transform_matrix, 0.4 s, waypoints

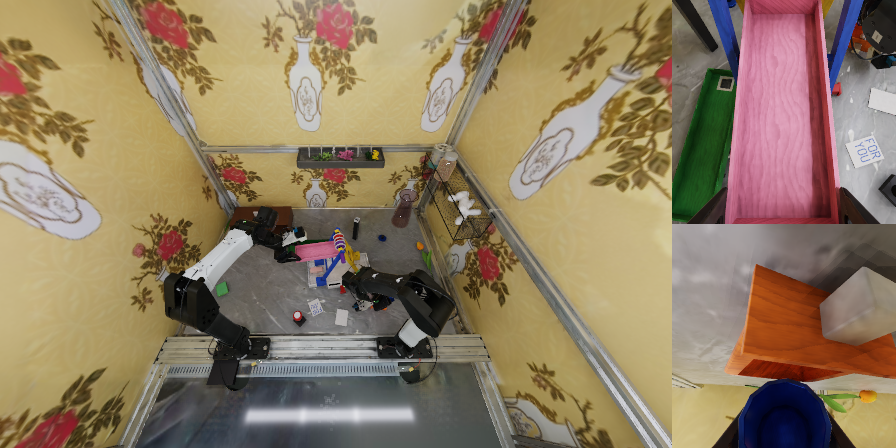R 173 -259 56, 16 -62 -77, 96 27 -1, 45. L 304 104 211, 10 -65 -75, -99 -15 0, 69. Camera -134 -53 893, 65 0 -76, 0 -100 -1
right matrix: -0.212 0.964 0.161 0.173 0.742 0.266 -0.616 -0.259 -0.636 -0.011 -0.771 0.056; gripper: 0.045
left matrix: 0.113 -0.989 0.097 0.304 -0.744 -0.149 -0.652 0.104 0.659 0.001 -0.752 0.211; gripper: 0.069

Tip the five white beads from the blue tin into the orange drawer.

right matrix: -0.270 0.952 0.141 0.178 0.824 0.304 -0.478 -0.263 -0.498 -0.013 -0.867 0.059; gripper: 0.000
left matrix: 0.112 -0.989 0.096 0.304 -0.743 -0.148 -0.653 0.104 0.660 0.002 -0.752 0.211; gripper: 0.029
